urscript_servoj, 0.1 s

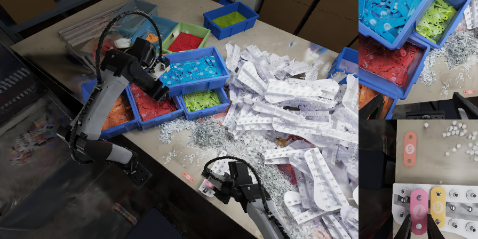R joints 46 88 53 -39 -20 -47, 173 -48 60, -7 42 -90, 99 11 -3, 23. L joints 12 78 99 -85 7 11, 276 347 294, 45 -2 -89, -2 -100 1, 93. Camera -8 -3 823, 39 32 -87, 64 -77 0
servoj([0.8007, 1.5362, 0.9282, -0.6873, -0.3511, -0.8243]) # right
rq_move(192) # right
servoj([0.2053, 1.3550, 1.7193, -1.4783, 0.1161, 0.1955]) # left
rq_move(0) # left

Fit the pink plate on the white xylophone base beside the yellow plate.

servoj([0.8074, 1.5547, 0.9341, -0.6674, -0.3313, -0.8102]) # right
rq_move(205) # right
